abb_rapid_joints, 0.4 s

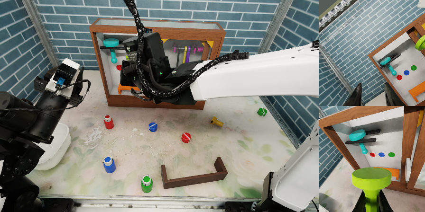R joints 59 95 68 6 34 29, 330 65 262, 88 38 -30, 30 -91 -27, 18. L joints -29 45 6 61 -16 44, 267 211 298, 92 -19 35, 5 -81 -58, 37. Camera -118 -12 522, 74 -2 -68, 1 -100 3
T_ROB_R: MoveAbsJ [59.2,95.0,68.5,5.6,33.9,28.6], vmax, fine, tool0;
T_ROB_R: g_MoveTo 17.8;
T_ROB_L: MoveAbsJ [-29.1,45.4,5.9,60.8,-16.0,44.2], vmax, fine, tool0;
T_ROB_L: g_MoveTo 36.7;

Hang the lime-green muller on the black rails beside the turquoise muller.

T_ROB_R: MoveAbsJ [61.8,107.4,63.5,46.4,52.2,3.4], vmax, fine, tool0;
T_ROB_R: g_MoveTo 0.0;
T_ROB_L: MoveAbsJ [-29.1,45.4,5.9,60.8,-16.1,43.9], vmax, fine, tool0;
T_ROB_L: g_MoveTo 36.8;
